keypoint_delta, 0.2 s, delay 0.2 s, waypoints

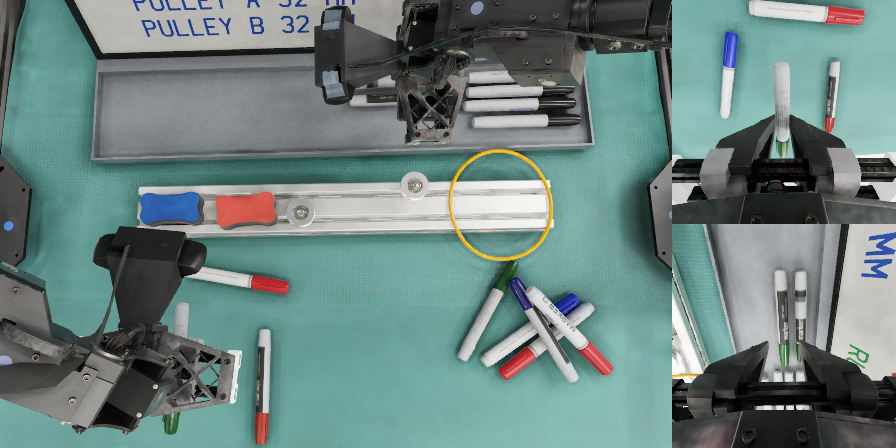R 90 616 287, -4 98 20, -2 -20 98, 34. L -168 585 -32, -1 100 1, 100 1 -9, 13. Camera 681, -1 98 20, 100 1 0

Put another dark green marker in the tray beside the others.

R498484495497499506495501498 L500500500487500501513500499
